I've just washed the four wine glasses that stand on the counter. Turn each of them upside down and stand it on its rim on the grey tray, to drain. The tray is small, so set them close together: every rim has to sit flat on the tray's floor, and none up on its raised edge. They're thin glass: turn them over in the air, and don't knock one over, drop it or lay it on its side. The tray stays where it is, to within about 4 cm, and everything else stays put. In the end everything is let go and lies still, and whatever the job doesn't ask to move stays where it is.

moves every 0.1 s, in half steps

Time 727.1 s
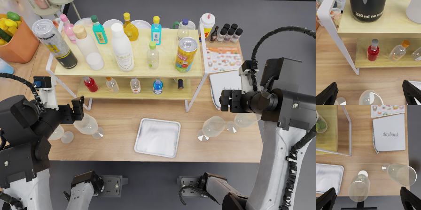C568 R567628310503589545600497499093 L430625309504556583600496498093

L503510492500498500500
L505520484500496500500
L506540472500492502500
L506544462504488502500
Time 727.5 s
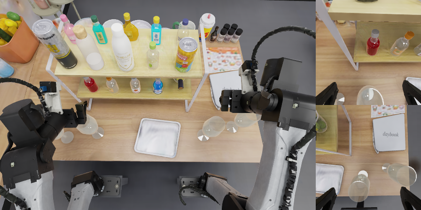C568 R567628310503589545600497499093 L431632306503559580600496499093

L505548456508484505500
L501544460510482505500
L496532474510484503500
L489522481510484503500
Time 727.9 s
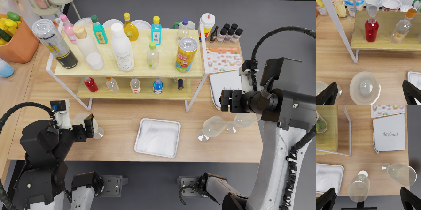C568 R567628310503589545600497499093 L434641298499558582600498503093

L489520487510484503500
L491518487510486503500
L493508491510488503500
L490502497510490501500
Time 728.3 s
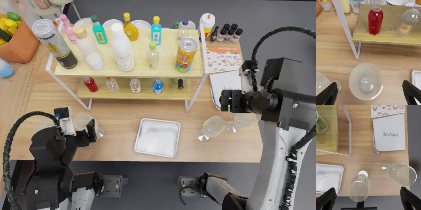C568 R567628310503589545600497499093 L433646295494557582600499508093

L490500501510492501500
L494502504510494501500
L496502504508494501500
L496498506508494501500
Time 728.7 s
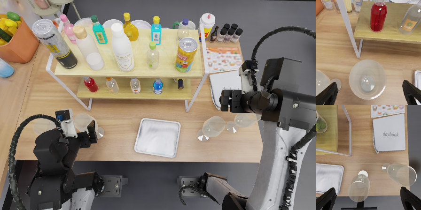C568 R567628310503589545600497499093 L433649294493557582600499510093

L496496506508496501500
L493498508510496501500
L493494508510496501500
L495490508510498501500
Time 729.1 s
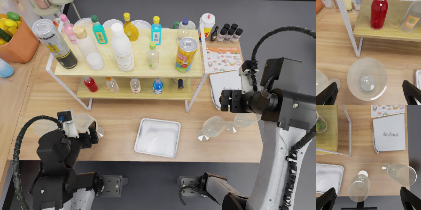C568 R567628310503589545600497499093 L433651294493557582599499510093

L495484508510498501500
L495482508510498501500
L496484506508498501500
L496486506508498501500
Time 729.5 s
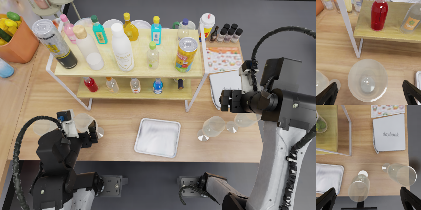C568 R567628310503589545600497499093 L433651295492556583599499510093

L498488504506498500500
L498490504
L500496502
hold
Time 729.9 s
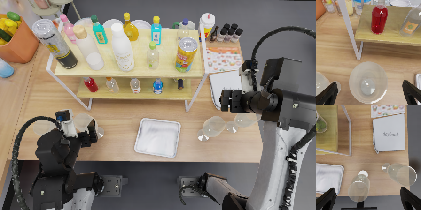C568 R567628310503589545600497499093 L433649295492554584599499511093

hold
hold
hold
L498512502
L498524504
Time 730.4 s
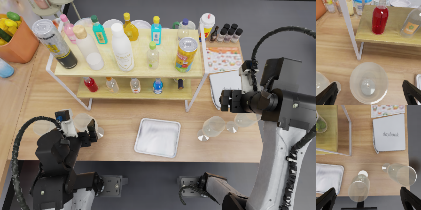C568 R567628310503589545600497499093 L432649295491554584599498511093

L497544508
L497554510
L497554512502500500500
L497546512
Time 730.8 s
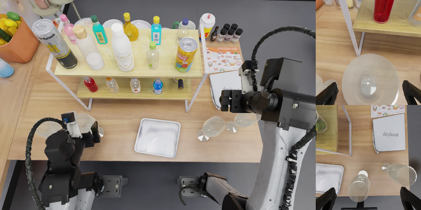C568 R567628310503589545600497499093 L432660296491556582599498512093

L499530512506500502500
L499522512508500503500
L499516510506500502500
L499516508
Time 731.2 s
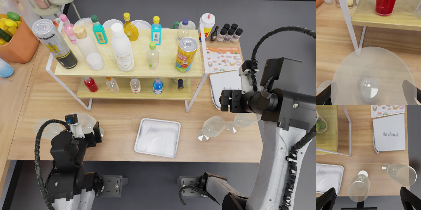C568 R567628310503589545600497499093 L432665297490555583599499512093

L499514508
L500514506
L500516506
L500516504
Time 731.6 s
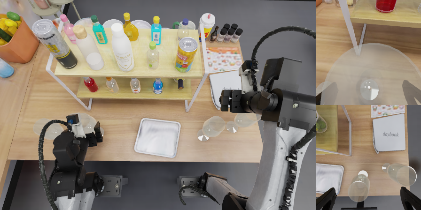C568 R567628310503589545600497499093 L431668298490554583599499513093

L502512504
L502508504
L502504502
L500504502
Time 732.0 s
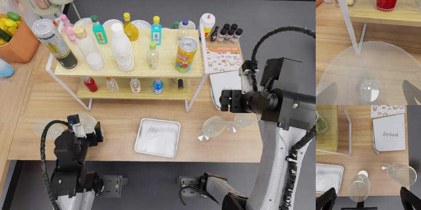C568 R567628310503589545600497499093 L431668299490553584599499513093

L500504500
L502504500
L504504500
L502506500
hold
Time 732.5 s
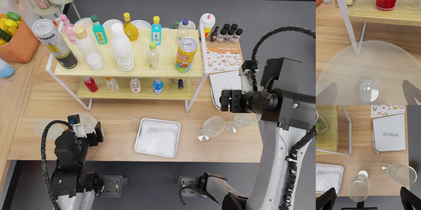C568 R567628310503589545600497499093 L432669299490554584599499512093

hold
hold
hold
R494494502506502500500 L500498500500500500476
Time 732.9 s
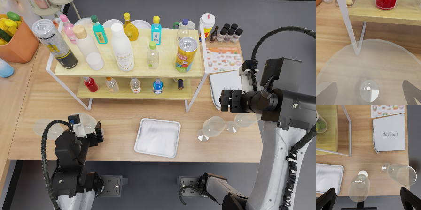C568 R567628310503589545600497499093 L432669299490554584599499512088

R486490503510504499500 L500498500500500500476
R474480506520508499500 L500498500500500500486
R461468507530512500500 L500496500500500500494
R451454511544514505500 L500478500500500498494
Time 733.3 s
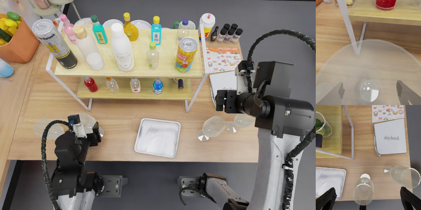C568 R562626310504586552600497497093 L432669299490554584599499512076

R445444516551518509500 L502458500500500498494
R442440524555518518500 L512432505503502490504
R440438532555518522500 L523406512507502480500
R462452530541516519500 L519408515513500483500
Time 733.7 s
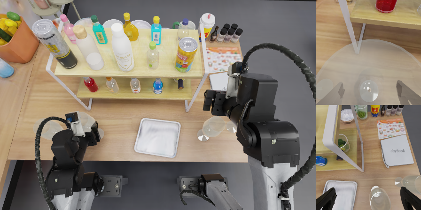C568 R551620311501572570600505494093 L432664299492557581599496513076

R454454531541514521500 L535410522518502471500
R446452533542510525500 L547420523519502461500
R450458525537506522500 L543432521514502465500
R446456523536506524500 L545430523516502463500
